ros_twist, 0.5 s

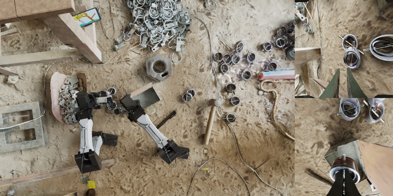R 229 54 113, 12 12 -98, 94 30 16, 5. L 270 279 80, 56 -13 -82, -81 -29 -51, 18. Camera 215 -27 1444, 6 1 -100, 17 -99 0

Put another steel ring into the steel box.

right_twist: {linear: {x: -0.003, y: -0.005, z: -0.029}, angular: {x: -0.04, y: 0.03, z: -0.01}}
right_gripper: {position: 0.000}
left_twist: {linear: {x: 0.004, y: -0.002, z: -0.016}, angular: {x: 0.00, y: 0.01, z: 0.00}}
left_gripper: {position: 0.018}
